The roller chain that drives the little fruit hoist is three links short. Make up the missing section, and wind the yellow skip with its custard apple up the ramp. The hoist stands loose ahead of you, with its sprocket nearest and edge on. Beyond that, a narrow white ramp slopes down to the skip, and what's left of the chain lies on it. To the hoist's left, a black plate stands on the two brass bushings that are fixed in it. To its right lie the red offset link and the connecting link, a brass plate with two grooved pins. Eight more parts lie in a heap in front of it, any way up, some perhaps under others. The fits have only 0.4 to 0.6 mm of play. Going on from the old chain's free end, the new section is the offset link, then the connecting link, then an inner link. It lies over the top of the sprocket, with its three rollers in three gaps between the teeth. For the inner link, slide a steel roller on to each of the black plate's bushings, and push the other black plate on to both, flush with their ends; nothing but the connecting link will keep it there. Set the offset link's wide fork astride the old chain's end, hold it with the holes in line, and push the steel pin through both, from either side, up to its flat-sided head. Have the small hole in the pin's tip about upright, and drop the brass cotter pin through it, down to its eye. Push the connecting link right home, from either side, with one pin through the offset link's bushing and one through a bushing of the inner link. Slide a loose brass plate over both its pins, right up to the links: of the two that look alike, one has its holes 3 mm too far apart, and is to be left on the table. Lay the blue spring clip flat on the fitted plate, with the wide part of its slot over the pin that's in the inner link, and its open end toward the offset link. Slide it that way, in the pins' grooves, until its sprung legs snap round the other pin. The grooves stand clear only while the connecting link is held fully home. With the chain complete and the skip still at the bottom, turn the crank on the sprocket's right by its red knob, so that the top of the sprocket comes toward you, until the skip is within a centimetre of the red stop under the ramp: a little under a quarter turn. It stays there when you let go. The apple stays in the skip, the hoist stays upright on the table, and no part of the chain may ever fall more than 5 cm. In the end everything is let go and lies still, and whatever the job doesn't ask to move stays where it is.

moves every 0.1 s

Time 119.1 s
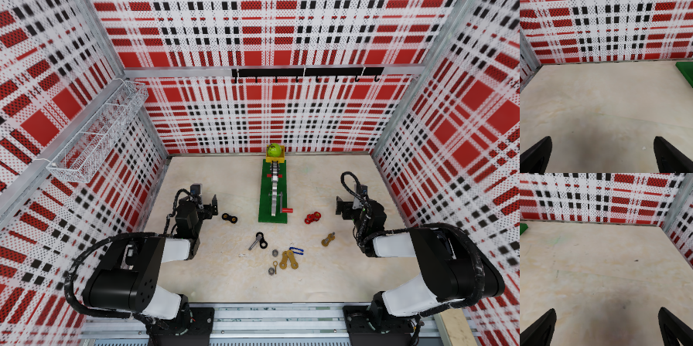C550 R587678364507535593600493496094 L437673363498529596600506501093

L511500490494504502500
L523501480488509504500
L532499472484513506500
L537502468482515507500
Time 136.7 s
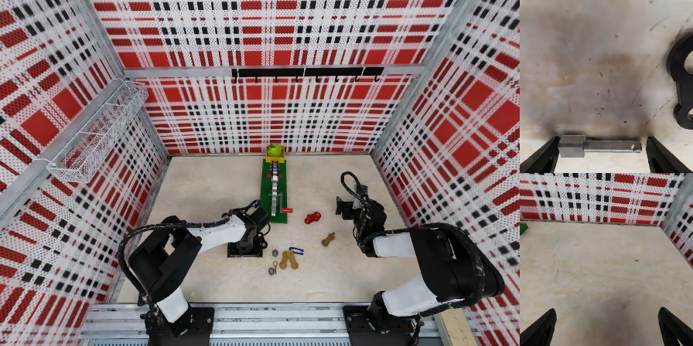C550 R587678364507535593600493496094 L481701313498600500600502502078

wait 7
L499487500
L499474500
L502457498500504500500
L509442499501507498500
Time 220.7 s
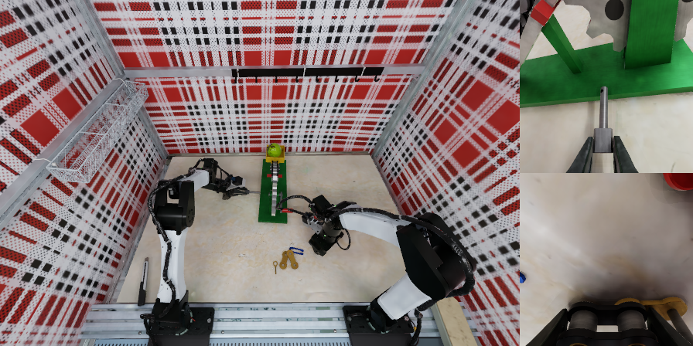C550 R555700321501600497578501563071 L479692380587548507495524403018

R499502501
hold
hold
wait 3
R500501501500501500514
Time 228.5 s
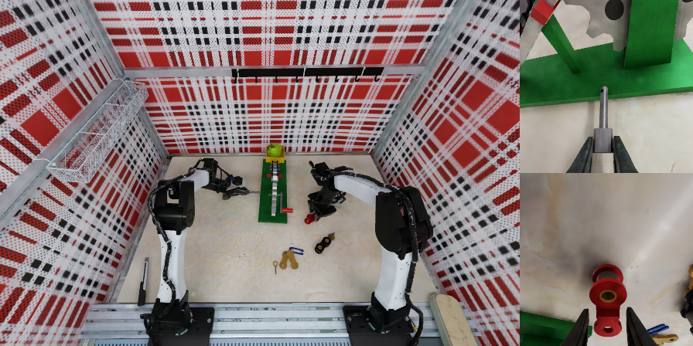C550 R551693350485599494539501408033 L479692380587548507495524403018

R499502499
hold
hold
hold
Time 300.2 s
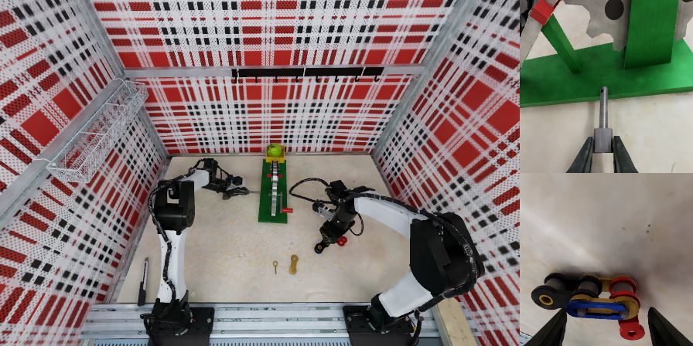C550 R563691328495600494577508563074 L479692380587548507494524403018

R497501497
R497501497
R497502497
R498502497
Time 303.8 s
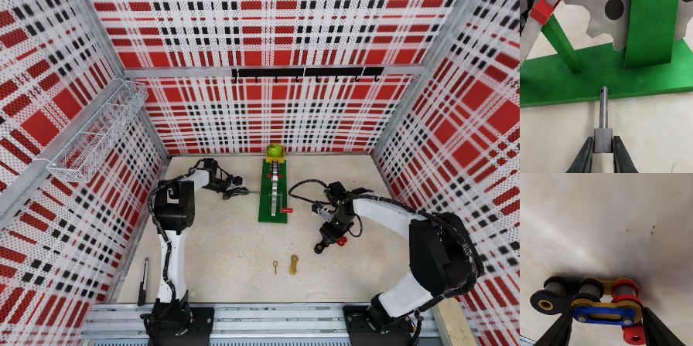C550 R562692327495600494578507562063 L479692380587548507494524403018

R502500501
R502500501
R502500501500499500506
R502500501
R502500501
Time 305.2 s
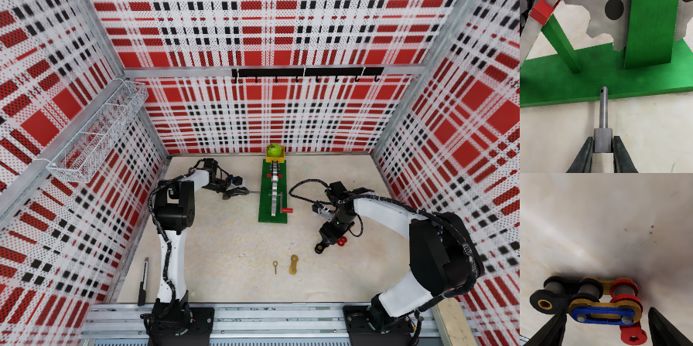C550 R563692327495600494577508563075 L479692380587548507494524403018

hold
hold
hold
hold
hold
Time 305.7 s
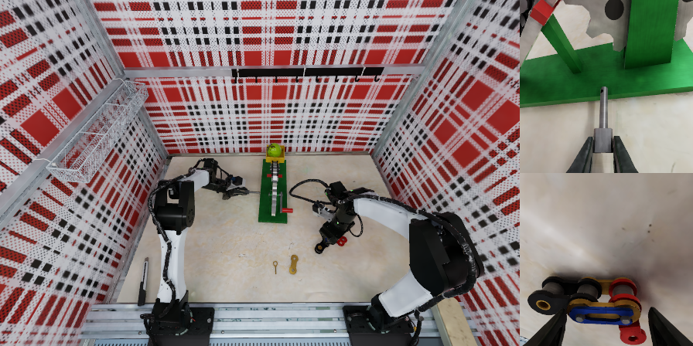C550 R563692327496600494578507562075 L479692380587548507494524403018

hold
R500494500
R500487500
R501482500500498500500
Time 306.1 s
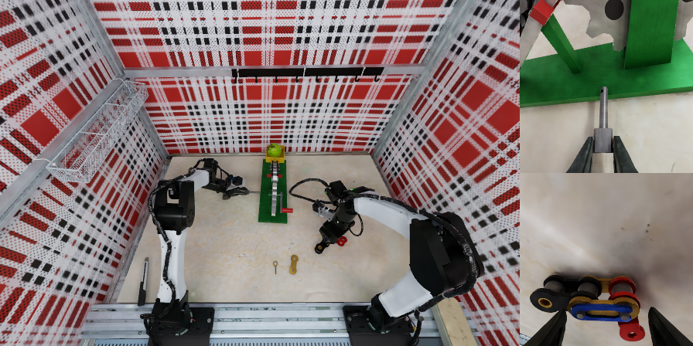C550 R563691328496600494578507562075 L479692380587548507494524403018

R502478500501497500500
R508485498502491499500
R512490497503487499500
R514495497504484499500
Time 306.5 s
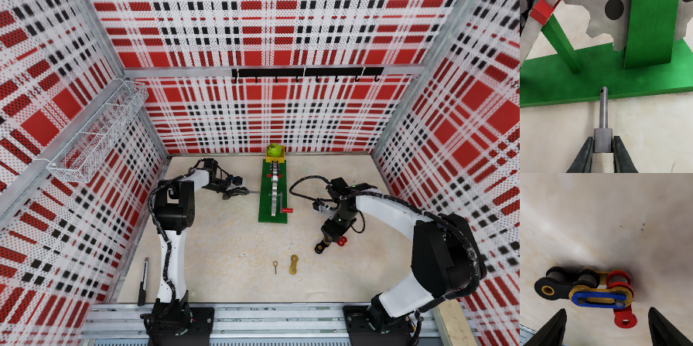C550 R564688328497600494574506567075 L479692380587548507494524403018

R512497497504488499500
R510499496503488499500
R509499498504488500500
R510499500505488500500
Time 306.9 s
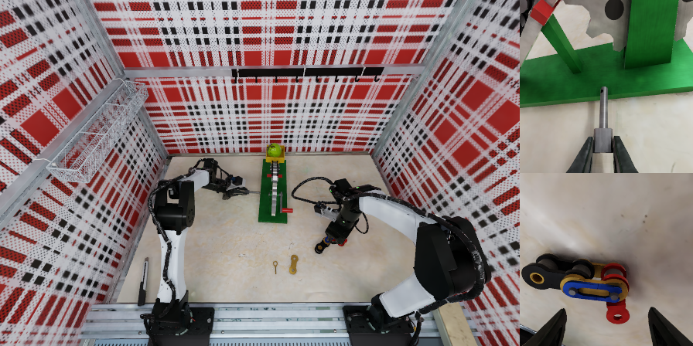C550 R568688327499600494567505574075 L479692380587548507494524403018

R511500500505488500500
R509499501506488500500
R506499501505491500500
R503498501504494500500
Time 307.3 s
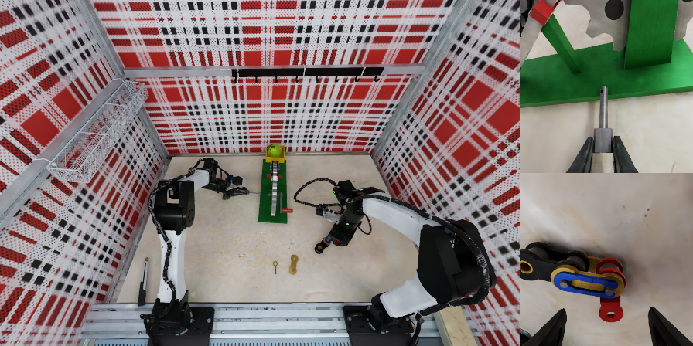C550 R570689327500600496561503579075 L479692380587548507494524403018

R502497502504496501460
R502497501503497501460
R501497500503498501477
R501497500
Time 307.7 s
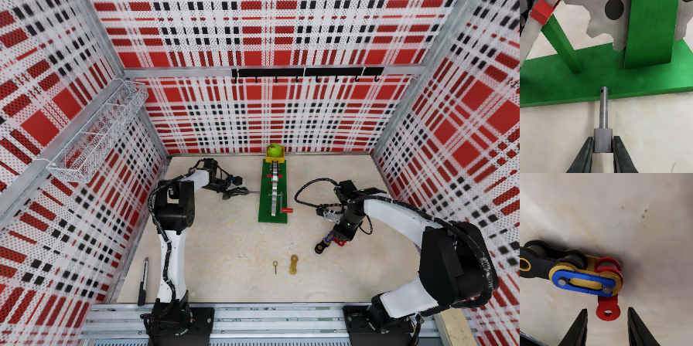C550 R570689327500600498559502581035 L479692380587548507494524403018

hold
hold
hold
hold
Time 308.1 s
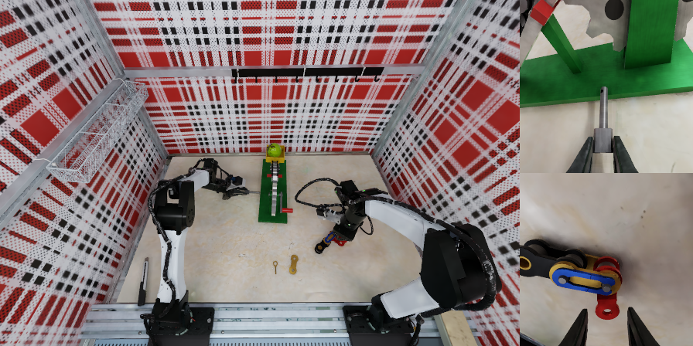C550 R570688327500600500558501581035 L479692380587548507494524403018

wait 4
R499504500499499500500
R499508500499498499500
R498510500499497499500
R498513499498497498500
R499512500498497498500
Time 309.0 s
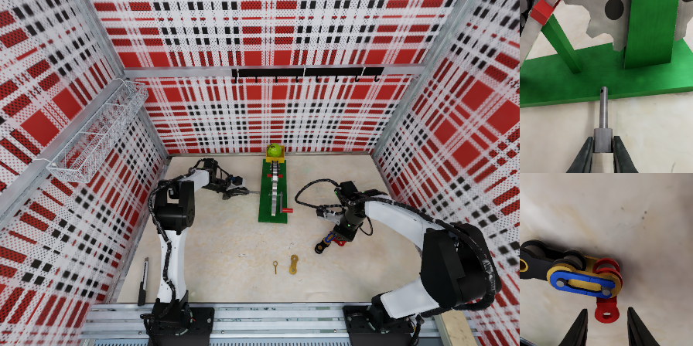C550 R570689327500600500558500582035 L479692380587548507494524403018

R499513500498498498500
R499514499498498499500
R499512499498498499500
R499510499498498499500
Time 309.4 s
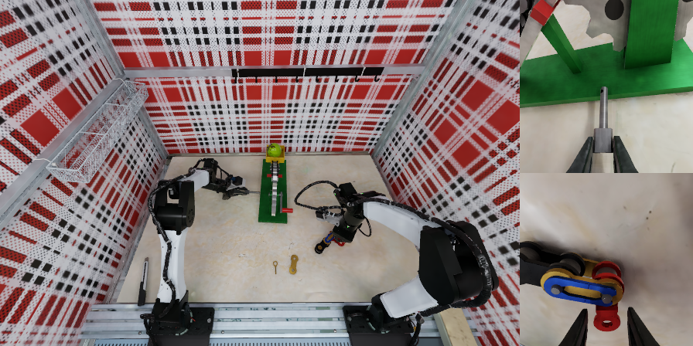C550 R571692327500600500557500582035 L479692380587548507494524403018

R498507500
R499506499
R499506498498499499500
R499506498498499499500
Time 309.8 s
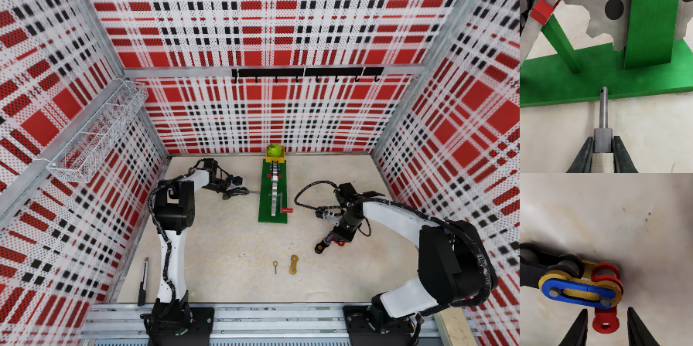C550 R570692328500600500557500582035 L479692380587548507494524403018

R499505498
R499504499
hold
hold
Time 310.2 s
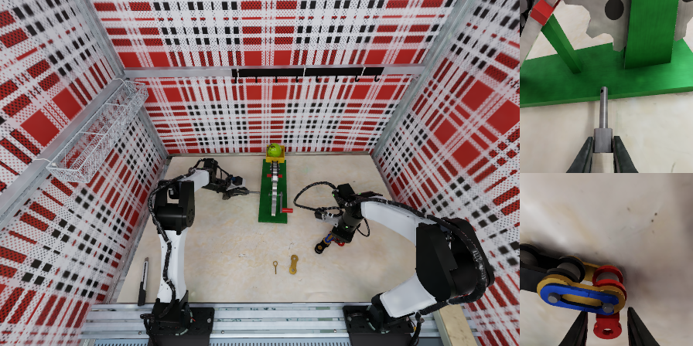C550 R570693327500600499556501583035 L479692380587548507494524403018

hold
hold
R500500500499500499474
R500500500499500499474
R500499500500500500486
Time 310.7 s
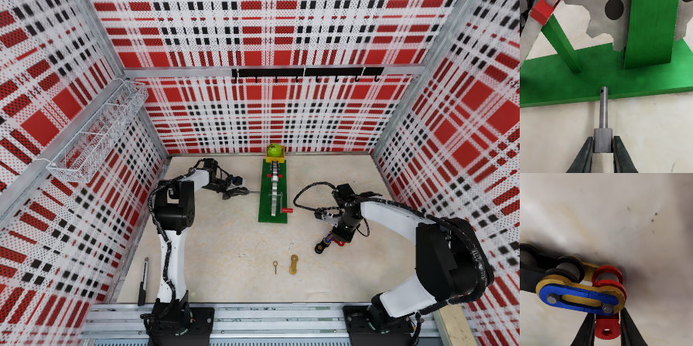C550 R570693327501600499556501583021 L479692380587548507494524403018

R500499500499500500488
R500499500499500500488
R500499500500500500488
R499484501501499499490
R499469501502498498490
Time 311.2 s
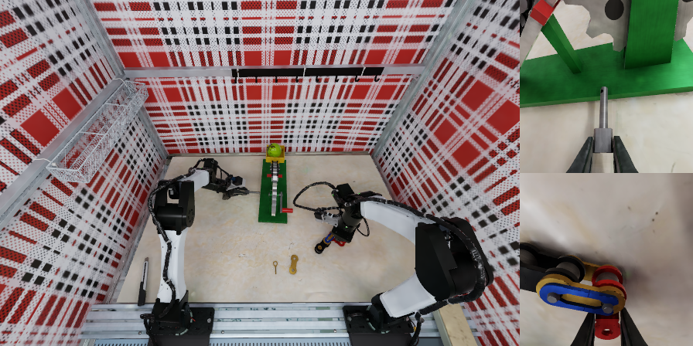C550 R570693327501600498556501583021 L479692380587548507494524403018

R499465502502498498490
R497463506509494496490
R495462510515490495490
R494461512520486493490
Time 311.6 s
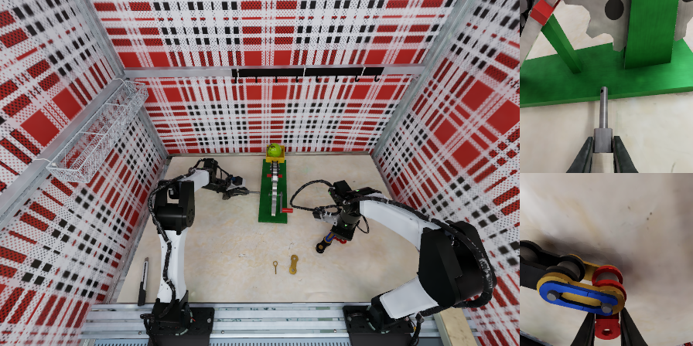C550 R569687327509600502549494587021 L479692380587548507494524403018

R494462514522484492490
R496465516523484491490
R497468517523484490490
R497468519525485490490
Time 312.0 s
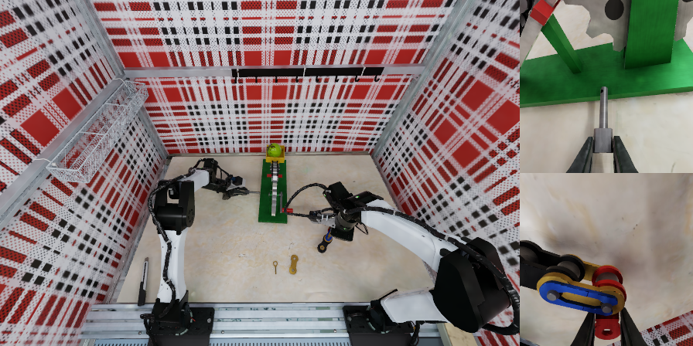C550 R567680328516597518530478593021 L479692380587548507494524403018

R497466522526485491490
R496463525528485492490
R495460528530485492490
R494457529531485492490
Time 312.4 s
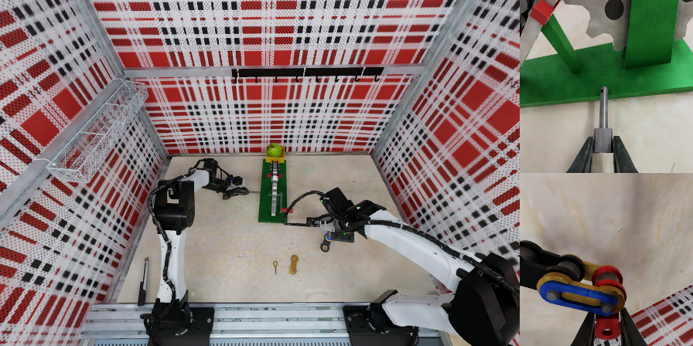C550 R566676330521591536510461592021 L479692380587548507494524403018

R493454531533486493490
R493449533535487495490
R492444535537488496490
R490438538539490498490
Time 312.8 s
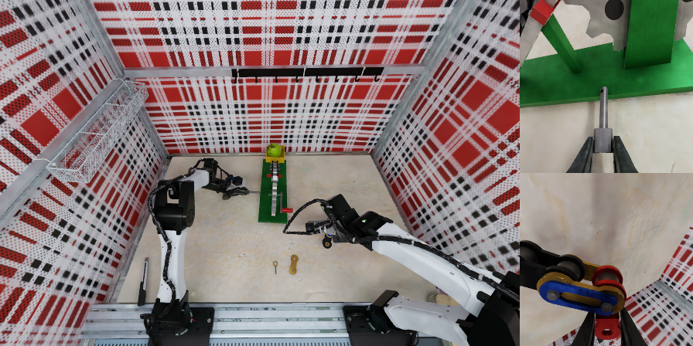C550 R564671333519581556490445583021 L479692380587548507494524403018

R489432540540491500490
R488427541542492503490
R491435535536496505490
R490431534537496506490
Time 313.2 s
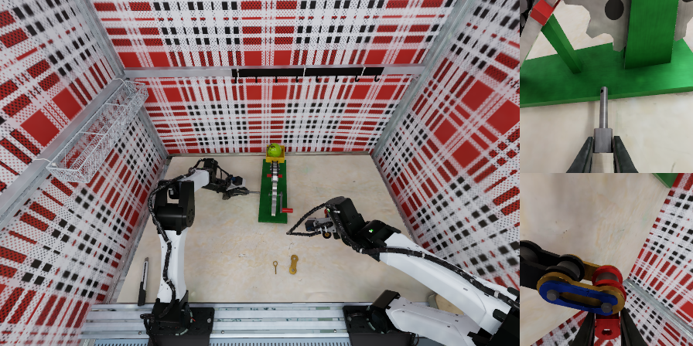C550 R562664338514568572477431569021 L479692380587548507494524403018

R489426534539495506490 L502491502
R491431530535497507490 L502491502
R490423531538496509490 L503481505502500500490
R492427528534499510490 L503482505
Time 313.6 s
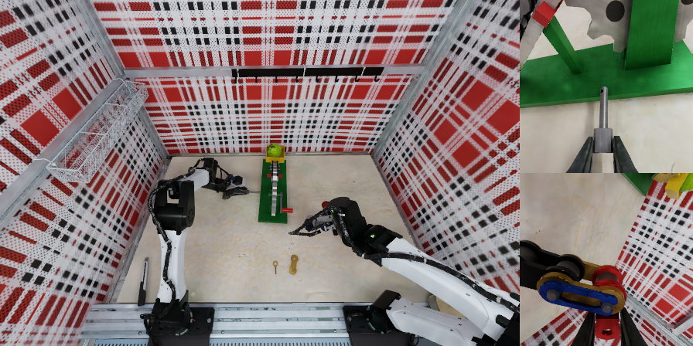C550 R559659342508558581469424557021 L479691380587548507494524403018

R492421529538497511490 L505474506
R494425525534499512490 L505476504
R496429521531501513490 L504478504
R494421523534499514490 L505473505503500500490
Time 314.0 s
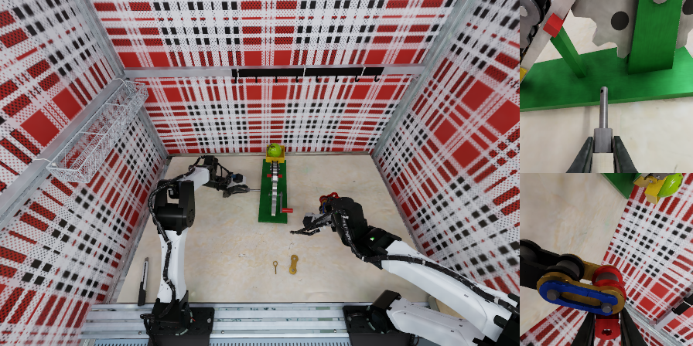C550 R557656346504549587464420547021 L479689381587548507494524403018

R496424520533500515490 L504474504503500500490
R497427518530500515490 L504476504504500500490
R493421519533496515490 L504470505504500500490
R495423518531497516490 L504473505503500500490
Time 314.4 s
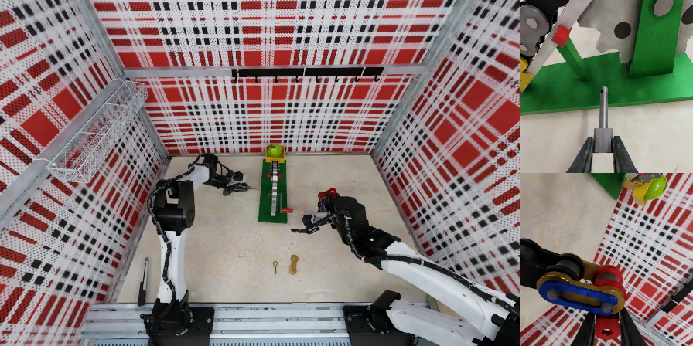C550 R556654348501544590462417541021 L480686382587548507494525403018

R496425516530498516490 L504476504503500500490
R497428513528500516490 L503480502
R493421516532496516490 L504474503
R495423515531496516490 L504475503
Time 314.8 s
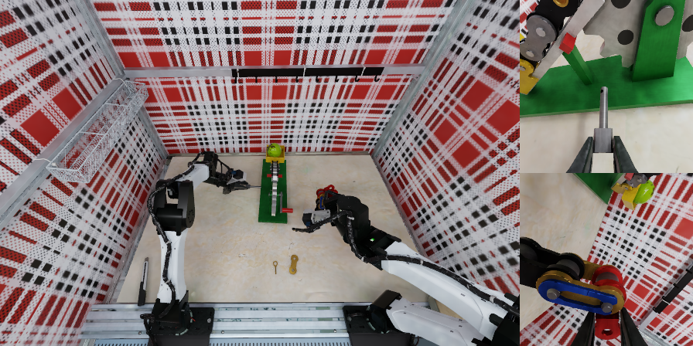C550 R555651350495539592461414534021 L480683383587548507494526404018

R496424514530498516490 L504475504503500500490
R497426511528500516490 L503480502503500500490
R491424514529493517490 L504474503503500500490
R492426513528494516490 L504474504504500500490
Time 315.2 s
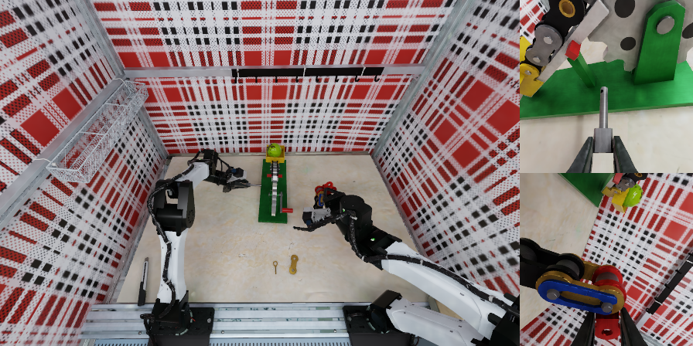C550 R553649351490535593461412528021 L481681383587548507494526404018

R494427512527495516490 L504475504504500500490
R488423513529491516490 L505470505504499500490
R490424512528492516490 L504473504503499500490
R493425511528495516490 L504474504503500500490
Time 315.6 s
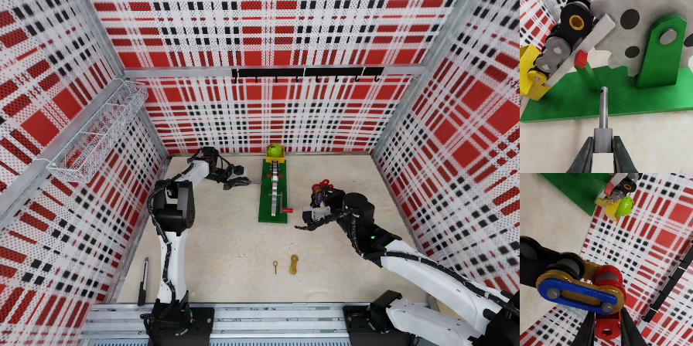C550 R551648353483533593461411525021 L481678384588548508494527404018

R495425509527497516490 L503478502503500500490
R498425508527499516490 L502481501
R499427508526500515490 L502485500
R500427508526501515490 L502485500
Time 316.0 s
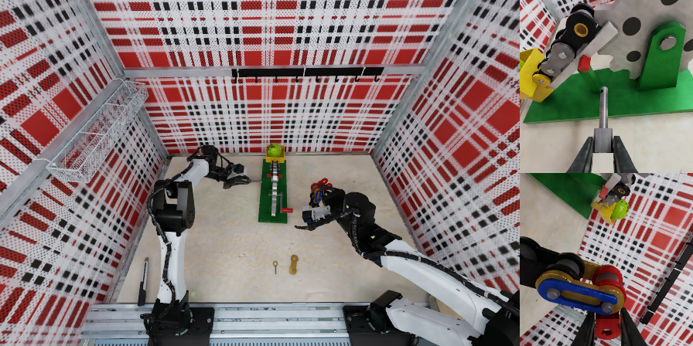C550 R550647353480531593462410522021 L481676384588548508494527404018

R492427510526493515490 L504476503504500500490
R483427511526485516490 L505470506504500500490
R474431512524478515490 L505467508504500500490
R466435511522473514490 L504468508503499500490
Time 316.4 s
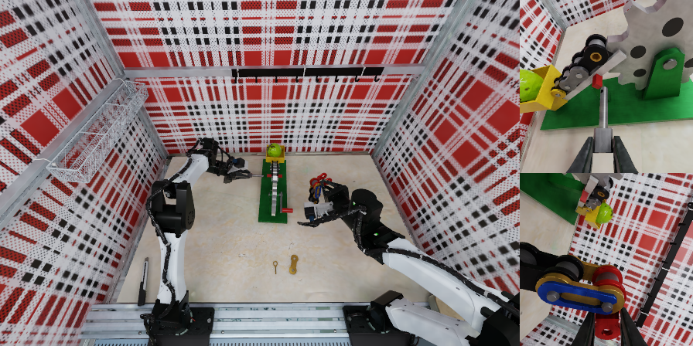C550 R549643355471525592466407515021 L483668386588547510494531405018

R461440510520470512490 L502481503
R460444508519468511490 L501492500
R460445506518467511490
R460445505519467511490 L499503500
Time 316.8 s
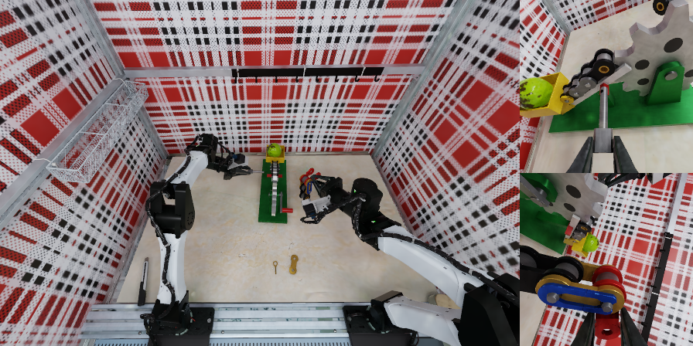C550 R539640359444522580471404506021 L484663386588546511494532406018

R461446504519467510490 L499503501
R461447502519467510490 L499503501
R462449501518467509490 L499503501
R463452500518467509490 L499502501
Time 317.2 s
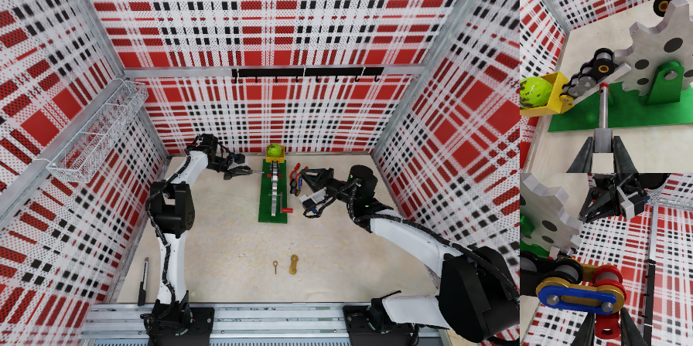C550 R531637361425517564477403499021 L484663386588546511494532405018

R465456499517467508490 L499502501
R467461497516467508490
R470465496515469507490
R474468495514472506490
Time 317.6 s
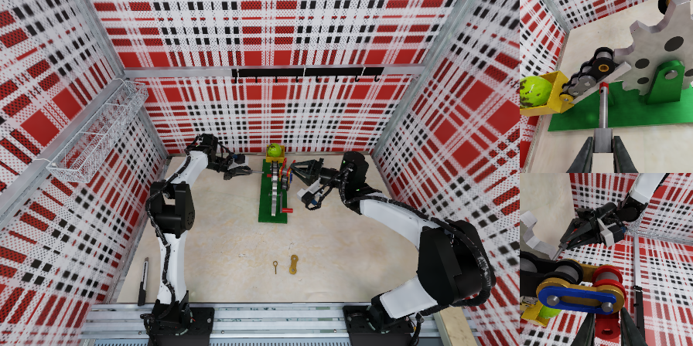C550 R521632364410510541484402491021 L483663387588547511495532405018

R478472494513475506490
R485475493512482505490
R487479493511484504490
R489482494509486504490
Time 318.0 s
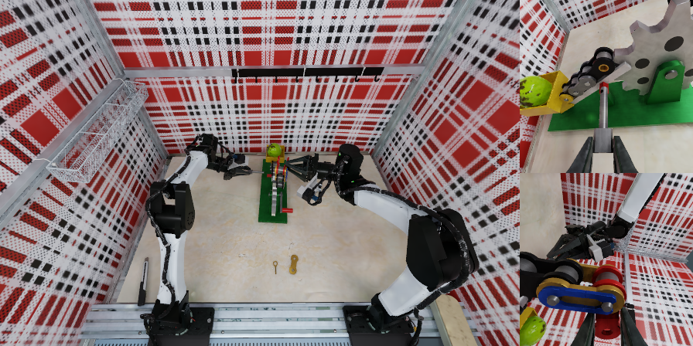C550 R516629364403506524490402485021 L483663387588547511495532405018

R488482496509486504490
R488484497508487503490
R487484497508487503490
R486484497508488503490
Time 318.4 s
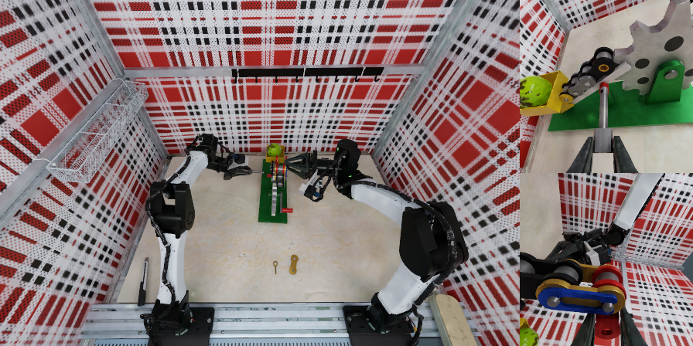C550 R516629365401505516493401485021 L483663387588547511495532405018

R486484495509491503490
R486484494509493503490
R486484494509495503490
R487484494510495503490
R487484494510495503490
R487484494510495503490
R486484494509495503490
R487484494510495503490
R492485494510495503490
R497486493510495503490
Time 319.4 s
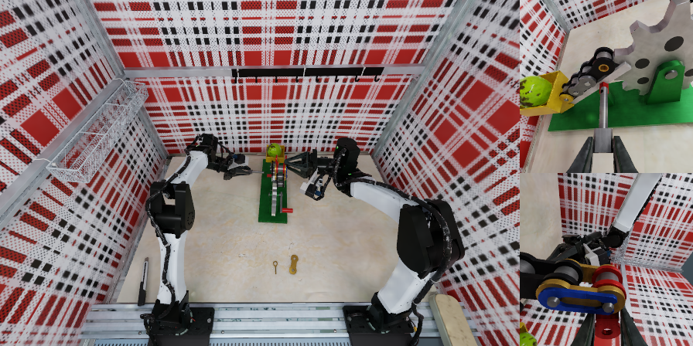C550 R516629365401504512494401485021 L483663387588547511495532405018

R497486493509495503490
R501487493509495503490
R504489494508496502490
R506490494508496502490
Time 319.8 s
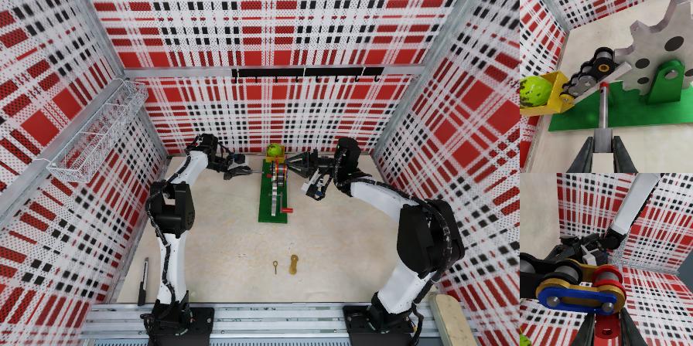C550 R516628364401503510495402482021 L483663387588547511495532405018

R505491494507497502490
R503492494506497502490
R501492494506497502490
R500491494505497502490
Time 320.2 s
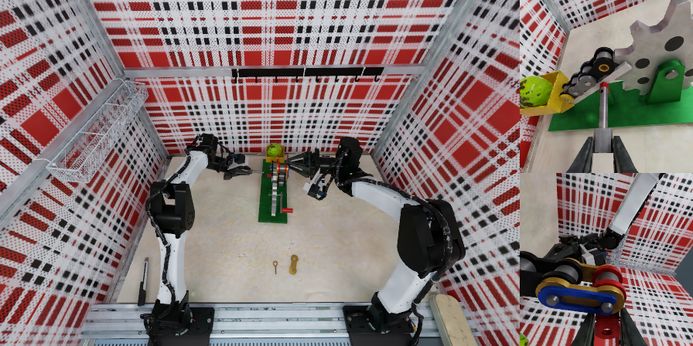C550 R517627364400503509496402480021 L483663387588547511495532405018

R499489494505497501490
R498487495504498501490
R498485495504498501490
R498485495504498501490
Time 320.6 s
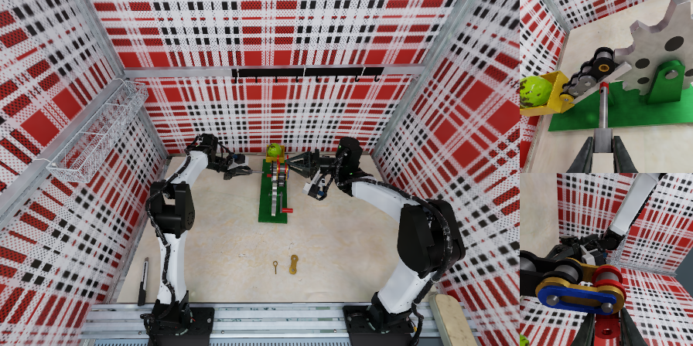C550 R517627364400503509495402481021 L483663387588547511495532405018

R499484496505498502490
R499484496506498502490
R499484496506499502490
R499484496506498502490
R499484496506498502490
R499484496505499502490
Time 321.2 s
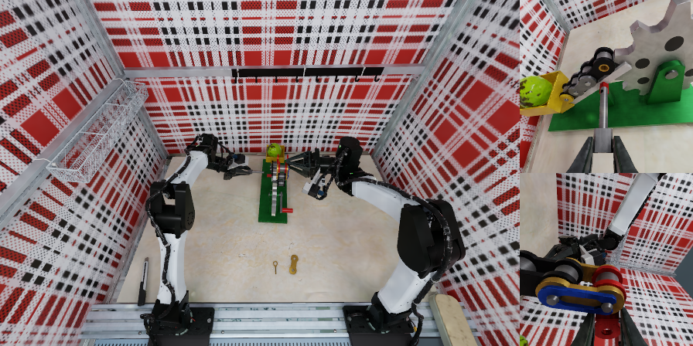C550 R517627364400503509496402481021 L483663387588547511495532405018

R500486496504499501490
R500490496503499501490
R500492497
R500494497
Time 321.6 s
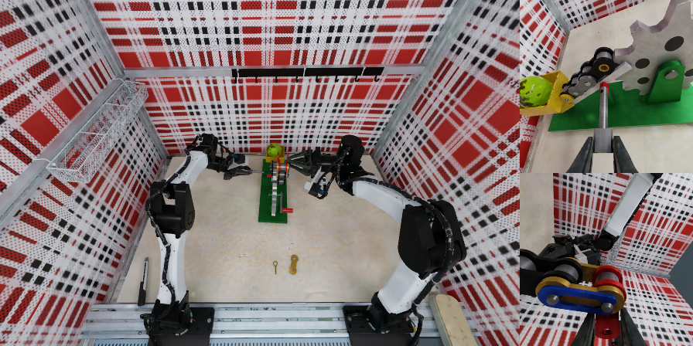C550 R517624364400501508497403477021 L483663387588547511495532405018

R500497499
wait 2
R499502501
R499502501
R499502501
R494502499
R489503498501500500490
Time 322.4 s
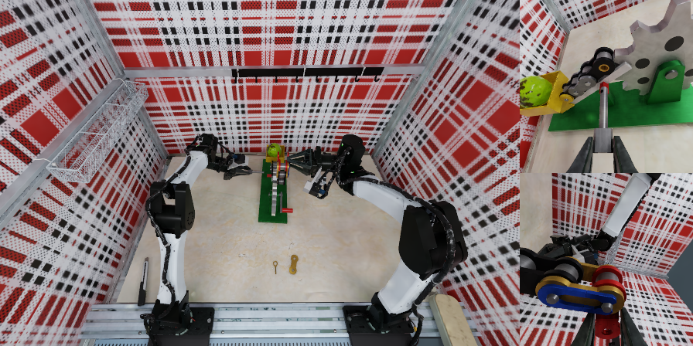C550 R516623363400501507497403476021 L483663387588547511495532405018

R489503498
R490505498
R492507500
R493509501
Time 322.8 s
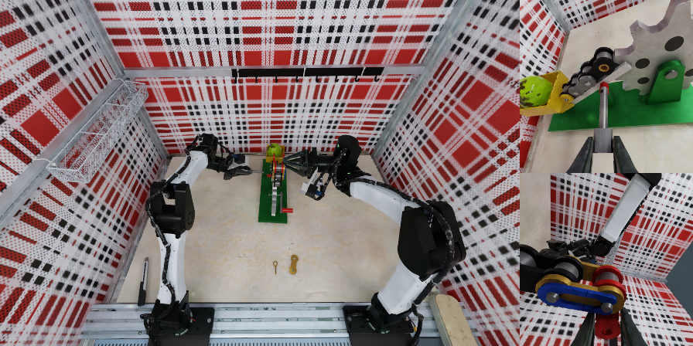C550 R513623361400500505498403475021 L483663387588547511495532405018

R494510501501502500490
R496513502
R497517502
R498521502
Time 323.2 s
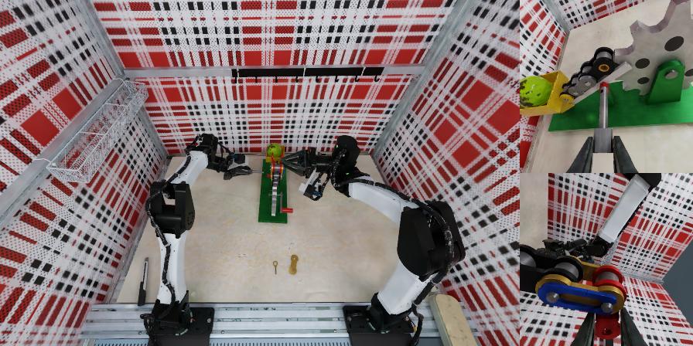C550 R512622361400499505499404472021 L483663387588547511495532405018

R498521503497502499490
R499519503497502499490
R499518504497502499490
R499518504497502499490
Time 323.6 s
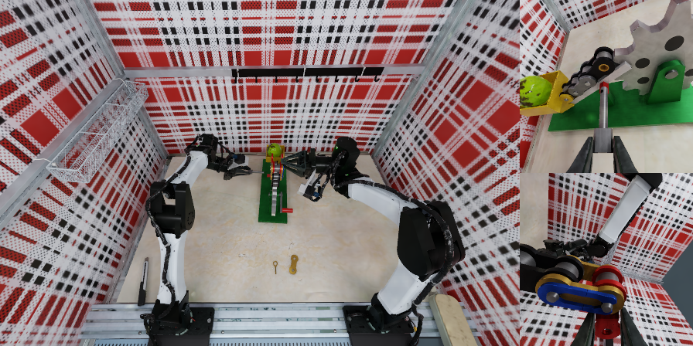C550 R512622361400499506499404471021 L483663387588547511495532405018

R499518504497502499490
R499519503496502498490
R499517503496501498490
R499513503
